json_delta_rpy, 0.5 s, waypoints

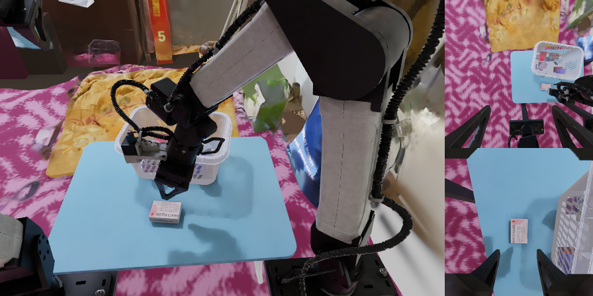R 224 51 110, -2 34 -94, 99 -14 -7, 59. L 273 266 404, 43 -3 -90, -3 -100 1, 94. Camera -166 -11 576, 73 -10 -67, -9 -99 5

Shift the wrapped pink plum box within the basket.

{"right": {"position": {"x": 83.0, "y": 24.5, "z": 80.0}, "rotation": {"roll": -3.0, "pitch": -3.2, "yaw": 30.9}, "grip": 0.62}, "left": {"position": {"x": -0.2, "y": -0.1, "z": 0.3}, "rotation": {"roll": -0.1, "pitch": -0.1, "yaw": -0.1}}}
